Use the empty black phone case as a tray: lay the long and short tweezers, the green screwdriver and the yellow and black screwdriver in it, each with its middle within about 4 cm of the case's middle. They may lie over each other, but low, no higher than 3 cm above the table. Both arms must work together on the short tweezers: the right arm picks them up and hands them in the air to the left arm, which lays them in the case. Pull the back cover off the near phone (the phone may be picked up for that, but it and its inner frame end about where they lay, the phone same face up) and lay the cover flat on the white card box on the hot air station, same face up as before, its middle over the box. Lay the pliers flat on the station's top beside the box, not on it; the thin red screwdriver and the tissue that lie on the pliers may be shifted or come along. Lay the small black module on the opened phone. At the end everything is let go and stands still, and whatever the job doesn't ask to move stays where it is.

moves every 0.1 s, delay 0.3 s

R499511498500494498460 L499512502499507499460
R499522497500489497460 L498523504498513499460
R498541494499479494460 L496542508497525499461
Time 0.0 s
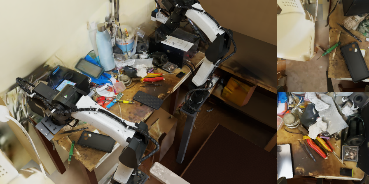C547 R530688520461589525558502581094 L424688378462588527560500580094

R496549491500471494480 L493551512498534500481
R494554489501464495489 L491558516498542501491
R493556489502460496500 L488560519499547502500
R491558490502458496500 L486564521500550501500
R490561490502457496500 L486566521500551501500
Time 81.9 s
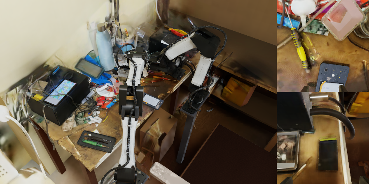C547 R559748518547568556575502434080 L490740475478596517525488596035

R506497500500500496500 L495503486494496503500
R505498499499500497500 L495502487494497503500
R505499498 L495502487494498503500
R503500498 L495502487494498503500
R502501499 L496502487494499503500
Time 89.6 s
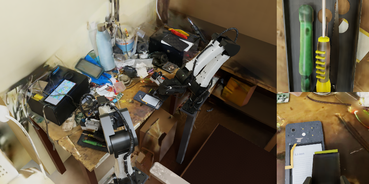C547 R522750474442570542557497582035 L455757404475597501525506597010

R484504496501497509490 L501502511504503499491
R484500497501499510490 L501500511504503499491
R486498498500500510490 L502500511504503499491
R487497499501500509490 L502499511504503499491
R491499501502500507490 L502499511504503499491
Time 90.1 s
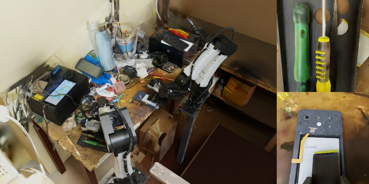C547 R520757471439570537548496587035 L455758405475597501526505597010

R493498502502500505490 L502499509504503499491
R495498502502500504490 L501499507503503499491
R497498503503500503490 L501499505
R497498502503500503490 L501499503
R497497503503500503490 L501499502
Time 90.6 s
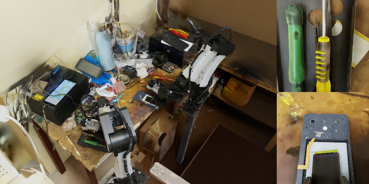C547 R518758470435567536549500587035 L455758406475597504527503596010

R497497503503500503490 L500499502
R498497503503500502490
R498497503502501502490
R498497503
R499497503
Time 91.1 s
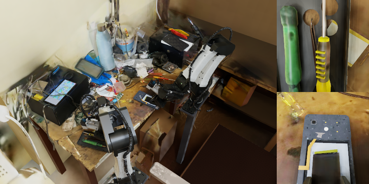C547 R517758470434566536548500588035 L455758407476597505529502596010

R499497502
R499498502
R498498501
R498498501
R498497500
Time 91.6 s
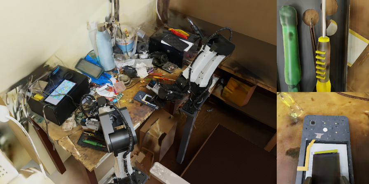C547 R517758471434566537548499588035 L455758407476597505529502596010

R498498499
R498498499
R498498499
R498498499
R499499499
R499499499
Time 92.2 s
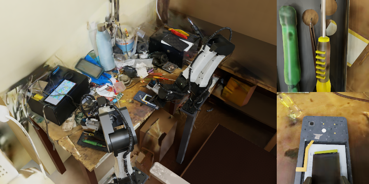C547 R517758471434565538548499588035 L455758407476597505529502596010

hold
hold
hold
R499499500500500500514 L500499500500499500514
R499499500500500500508 L500499500500499500511
R499499500500500500507 L500499500500499500509
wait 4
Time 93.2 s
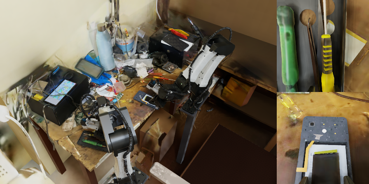C547 R517758471434565537548499588043 L455758408476597506529501596021

hold
hold
R499486499 L499486499
R499473499 L499474500
R504454497 L501455498
R512446497 L503442494
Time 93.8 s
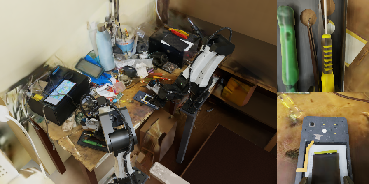C547 R517757471434565537548499588043 L455758408476597506528501596021

R520455499503500495500 L505446489497500500500
R525469502504501492500 L508457485495501499500
R524491507505502490500 L509479482492501498500
R519502508504502491500 L508493483492501498500
R514506508503502493500 L507500487494501499500
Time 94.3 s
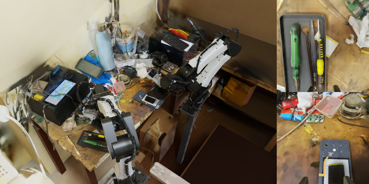C547 R515734467428561534547506588043 L454738412474596512527495596021

R509504505502501496500 L505500491496501500500
R506502503 L504500494
R505501502 L503499494
R504500501 L502499495
R502499501 L501499496
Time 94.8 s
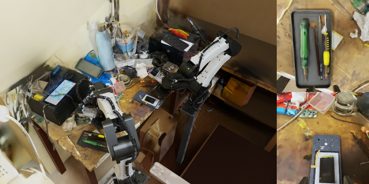C547 R519735469433564537548499588043 L455736409476597507527500596021

L500499497
L499500498
L498501498
hold
hold
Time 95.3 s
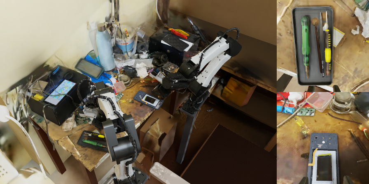C547 R520735469434565538549499587043 L456735408476597507528501596021

hold
hold
hold
hold
hold
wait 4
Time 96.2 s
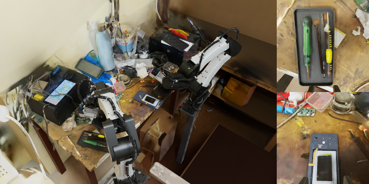C547 R520735469434565538549499587043 L456736407476597506528501596021

hold
hold
hold
hold
hold
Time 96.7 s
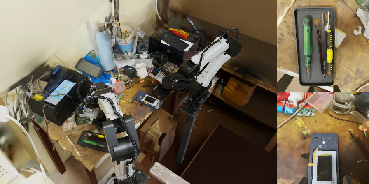C547 R520735469434565538549499587042 L456736407476597506528501596021

hold
hold
hold
hold
hold
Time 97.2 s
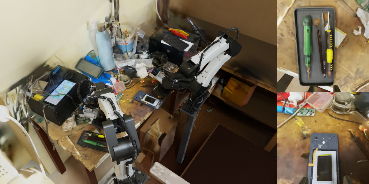C547 R520735469434565538549499587042 L456736407476597506528501596021

hold
hold
hold
hold
hold
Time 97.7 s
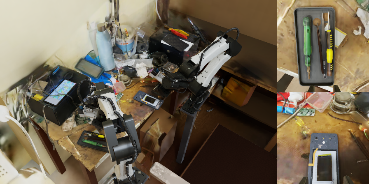C547 R520735469434565538549499587042 L456736407476597506528501596021

done
